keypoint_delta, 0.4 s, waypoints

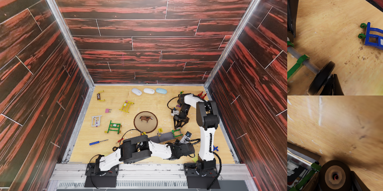R 266 875 394, -24 82 -53, 88 41 23, 53. L 295 878 269, 58 63 52, 75 -14 -65, 0. Camera 911, 0 78 62, 100 0 0

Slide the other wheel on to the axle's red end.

R501503498515502496492491489 L489502524493502506492501505
